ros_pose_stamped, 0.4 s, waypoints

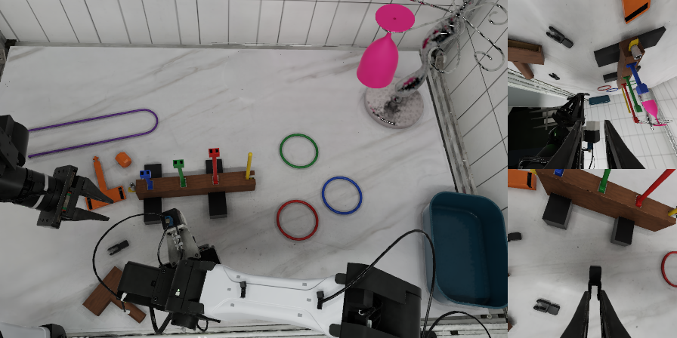R 179 67 75, 55 1 -84, 29 -94 18, 15. L 247 229 150, -4 -71 -71, 97 -19 14, 28. Camera 0 11 849, 42 -7 -90, -3 -100 6
right_pose: {position: {x: 0.1790, y: 0.0668, z: 0.0750}, orientation: {x: 0.944, y: 0.166, z: 0.282, w: 0.045}}
right_gripper: {position: 0.0146}
left_pose: {position: {x: 0.2473, y: 0.2287, z: 0.1503}, orientation: {x: 0.730, y: 0.566, z: -0.250, w: 0.291}}
left_gripper: {position: 0.0276}

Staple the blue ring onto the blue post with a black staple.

right_pose: {position: {x: 0.1880, y: 0.0524, z: 0.1302}, orientation: {x: 0.886, y: 0.217, z: 0.410, w: 0.025}}
right_gripper: {position: 0.0000}
left_pose: {position: {x: 0.2053, y: 0.1989, z: 0.1785}, orientation: {x: 0.806, y: 0.462, z: -0.230, w: 0.291}}
left_gripper: {position: 0.0356}
